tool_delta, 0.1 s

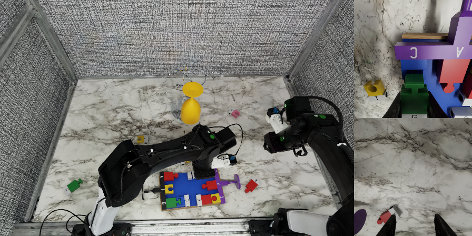R 345 702 361, -6 97 25, 98 1 20, 49. L 89 772 289, 3 100 1, 14 1 -99, 30. Camera 844, 0 82 57, 100 0 0

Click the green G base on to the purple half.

R500500500500500500501 L497501517500500500470
